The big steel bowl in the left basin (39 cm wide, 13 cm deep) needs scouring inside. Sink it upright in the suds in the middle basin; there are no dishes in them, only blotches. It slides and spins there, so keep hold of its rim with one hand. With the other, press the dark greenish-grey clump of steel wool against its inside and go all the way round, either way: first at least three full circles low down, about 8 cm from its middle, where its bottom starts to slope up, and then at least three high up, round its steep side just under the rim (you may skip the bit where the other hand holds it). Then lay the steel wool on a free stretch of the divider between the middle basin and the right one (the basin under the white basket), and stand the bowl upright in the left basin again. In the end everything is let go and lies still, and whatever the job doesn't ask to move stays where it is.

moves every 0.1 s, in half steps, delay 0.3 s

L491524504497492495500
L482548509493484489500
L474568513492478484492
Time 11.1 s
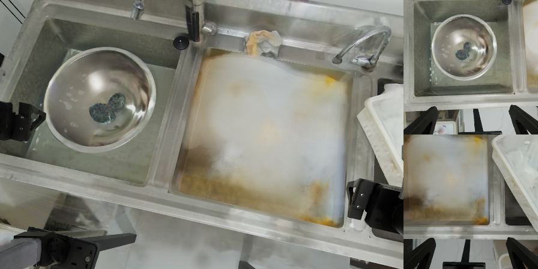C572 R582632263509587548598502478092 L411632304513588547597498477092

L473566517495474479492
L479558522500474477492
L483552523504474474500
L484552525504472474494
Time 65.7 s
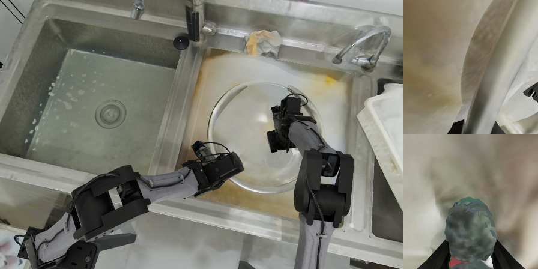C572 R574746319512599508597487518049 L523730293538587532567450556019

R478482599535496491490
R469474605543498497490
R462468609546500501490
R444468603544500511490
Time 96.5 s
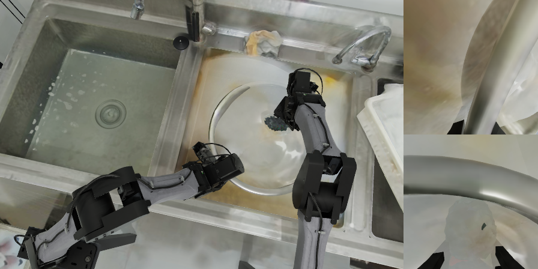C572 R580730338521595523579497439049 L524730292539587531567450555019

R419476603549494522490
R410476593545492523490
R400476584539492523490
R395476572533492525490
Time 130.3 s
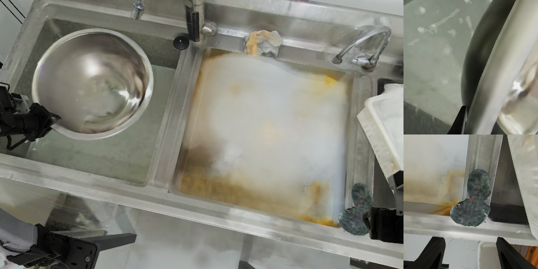C572 R608675252505598522600497491067 L385715329524588541563453562019

L562510492500512461490
L576512489501516454490
L578514488500516452490
L578514488500516452490
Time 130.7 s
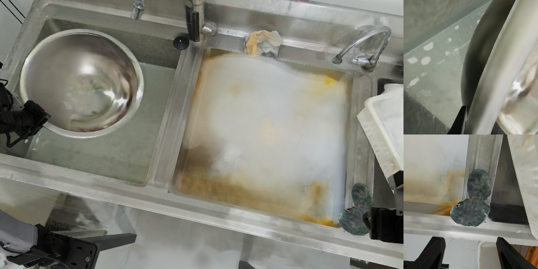C572 R608675252505598522600497491067 L376713331505591542567466566019

L592538474496516443490
L622588438484516422490
L656630400474514399490
L654628401473514402490
L645610399470514409490
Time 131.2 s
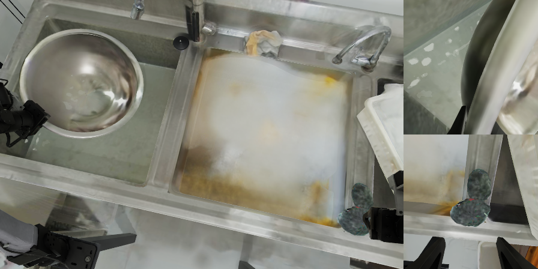C572 R608675252505598522600497491067 L376713331505591542568466565019

L644590393469512411490
L632566410475510418490
L628564413475510420490
L625560414476510424490
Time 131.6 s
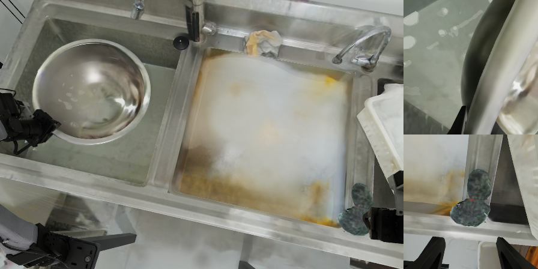C572 R608675252505598522600497491067 L381723327517590540564460565019

L620556413475510426490
L618554414475510426490
L618554414475510426490
L618554414475510426490
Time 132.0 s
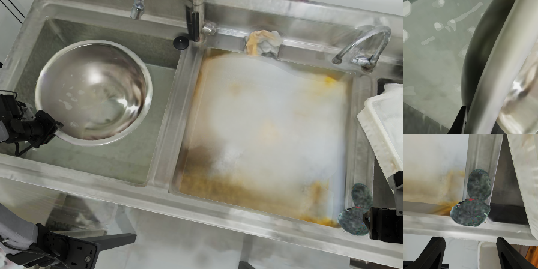C572 R608675252505598522600497491067 L383724327519590540563458565019

L618554414475510426490
L618554414475510426490
L618554414475510426490
L617550418475510428490
L609540427477510436490
L596528438480512445490
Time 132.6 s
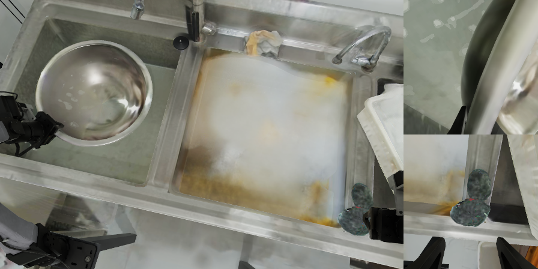C572 R608675252505598522600497491067 L383725326520589540563457565019

L583520446482512453490
L580520449484512455490
L580520449484512455490
L580520449484512455490
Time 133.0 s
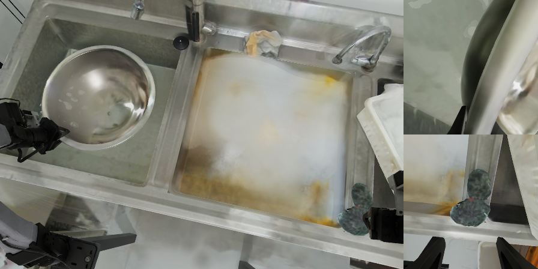C572 R608675252505598522600497491067 L387729322530588538556452567019

L580520449484512455490
L580520449484512455490
L578516449483510457490
L570510451484510461490
L564506453482508463490
L564506453482508463490
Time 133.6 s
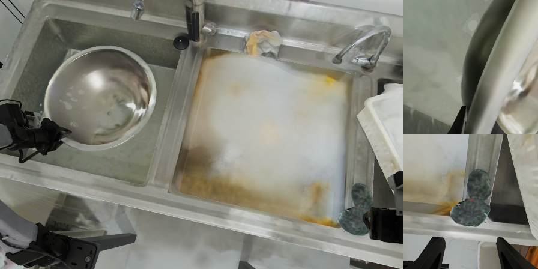C572 R608675252505598522600497491067 L388730322533587538555450567019

L564506453482508463490
L564506453482508463490
L564506453482508463490
L553504457482506471540
L541504460484504477540
L524506465482502488538
L497512466478496504511
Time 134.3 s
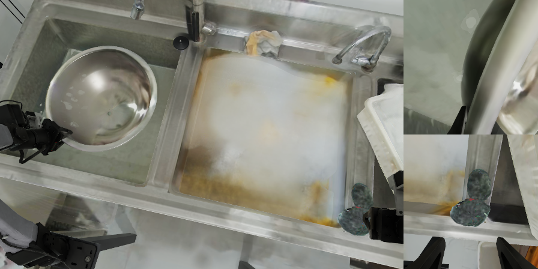C572 R608675252505598522600497491067 L389730322535585538555448565024

L495514464477496506505
L495514464479496505500
L495514464477496506500
L495514464477496506500
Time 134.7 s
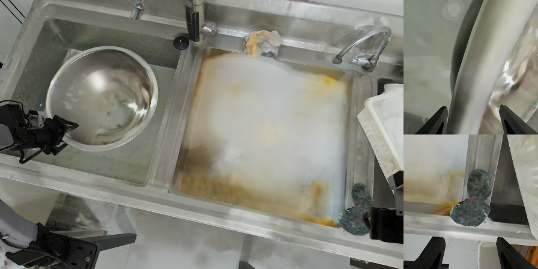C572 R608675252505598522600497491067 L392729323541582539553443563067

L486492454479496505500
L478468446479496505500
L471444441481496505500
L468426438481496505500
L472416439478496504500
L481408441478498504500
L488396452478498504500
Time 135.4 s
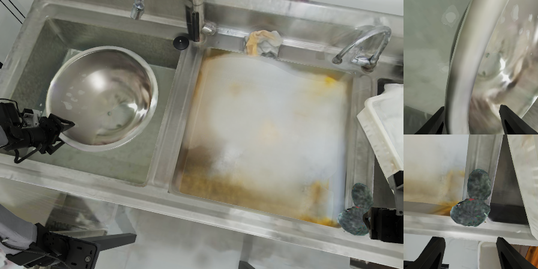C572 R608675252505598522600497491067 L390723322540582541554443562067

L489388457480498503500
L490394459478498504500
L492404454476496502500
L497442447473496501500
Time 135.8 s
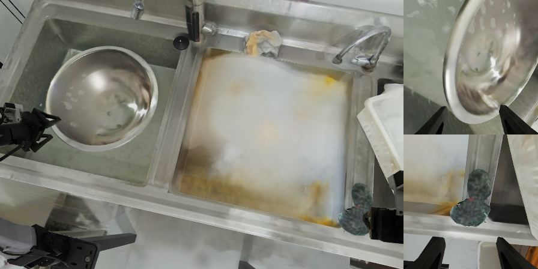C572 R608675252505598522600497491067 L387707321538582543555443561067

L498474443473496501500
L498498443473496501500
L495502450475494500500
L495500456478494502500
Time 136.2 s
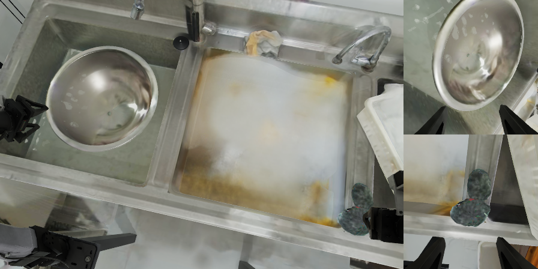C572 R608675252505598522600497491067 L385692323537581545556442559067

L493500458480494503500
L493500458480494503500
L493500458480494503500
L493500458480494503500
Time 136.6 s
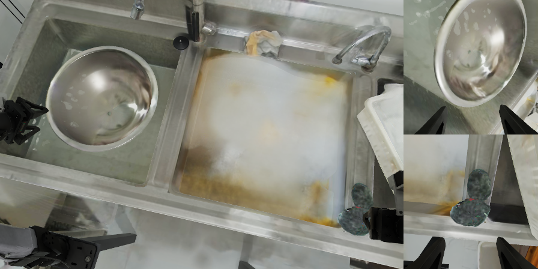C572 R608675252505598522600497491067 L386692322538582542556443560067

L493500458480494503500
L493500458480494503500
L494500460480496503500
L497500466482496503500
L502502475485498500500
L501502481489500499500
L502500483491500498500
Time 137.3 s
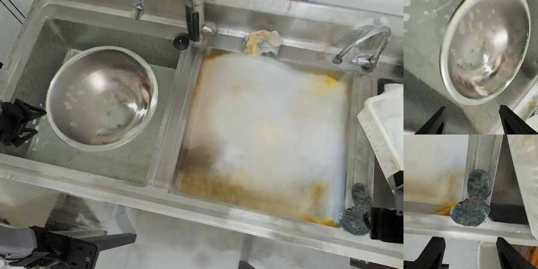C572 R608675252505598522600497491067 L385692319536584540556446563067

L502500485491500498500
L502500485491500498500
L504500484491500498500
L505500486491500498500
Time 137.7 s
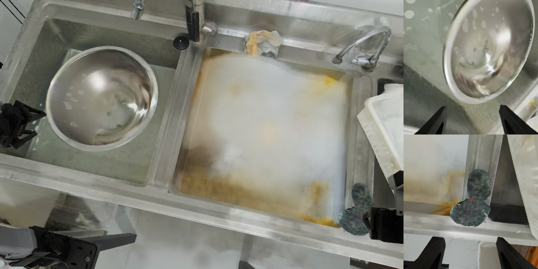C572 R608675252505598522600497491067 L385692318535585539555447564067

L505500486491500498500
L505500486491500498500
L505500486491500498500
L505500486491500498500
L503500489494500500500
L502500491
L502500493
L501500496
hold
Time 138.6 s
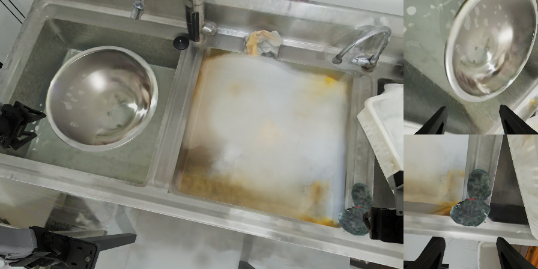C572 R608675252505598522600497491067 L385692317536586537555449566067

hold
hold
hold
hold
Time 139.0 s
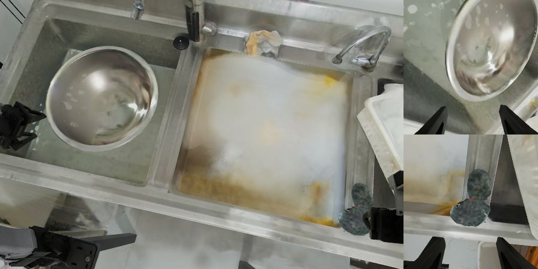C572 R608675252505598522600497491067 L385692317536586536555449566067

hold
hold
hold
hold
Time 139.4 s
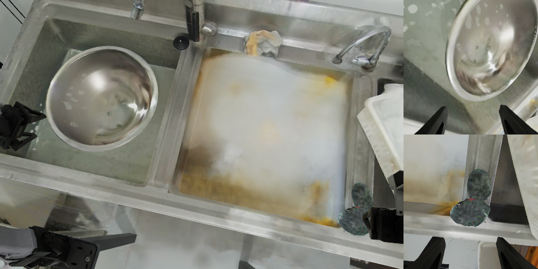C572 R608675252505598522600497491067 L385692316536586536555449566067

hold
hold
hold
hold
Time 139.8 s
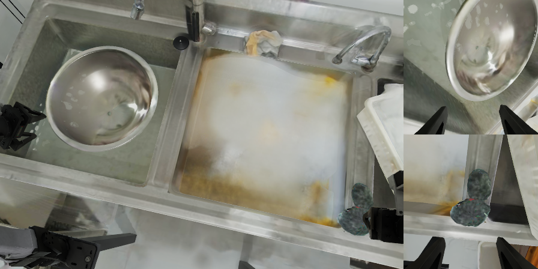C572 R608675252505598522600497491067 L385692316536586536555449566067

done
